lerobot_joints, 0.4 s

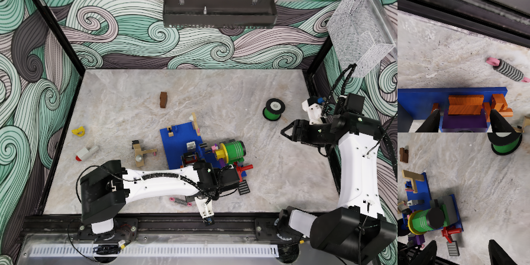R joints -19 73 69 -69 -32 -9, 269 -307 221, 42 41 -81, 0 -89 -45, 58. L joints -73 107 76 -61 -13 90, 125 -4 74, 21 8 -97, -28 96 2, 58. Camera -90 0 890, 48 -1 -88, 0 -100 1
{"right_j1.pos": -19.4, "right_j2.pos": 73.1, "right_j3.pos": 69.1, "right_j4.pos": -68.9, "right_j5.pos": -31.5, "right_j6.pos": -8.6, "right_grip.pos": 62, "left_j1.pos": -73.3, "left_j2.pos": 106.6, "left_j3.pos": 75.8, "left_j4.pos": -60.8, "left_j5.pos": -12.6, "left_j6.pos": 89.6, "left_grip.pos": 62}

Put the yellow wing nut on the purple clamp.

{"right_j1.pos": -19.4, "right_j2.pos": 73.1, "right_j3.pos": 69.1, "right_j4.pos": -68.9, "right_j5.pos": -31.5, "right_j6.pos": -8.6, "right_grip.pos": 62, "left_j1.pos": -72.8, "left_j2.pos": 105.4, "left_j3.pos": 85.4, "left_j4.pos": -75.3, "left_j5.pos": -13.1, "left_j6.pos": 87.8, "left_grip.pos": 63}
